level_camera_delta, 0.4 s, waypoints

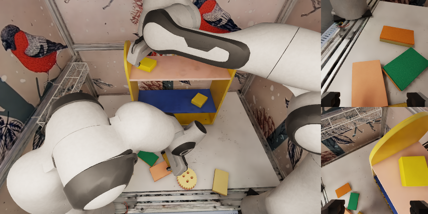R -71 352 552, -30 94 16, 49 0 87, 77. L 17 787 305, -50 85 -17, -31 0 95, 77. Camera 894, -1 77 64, 100 1 0

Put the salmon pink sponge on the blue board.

R500500500500500500501 L499536490502484496501
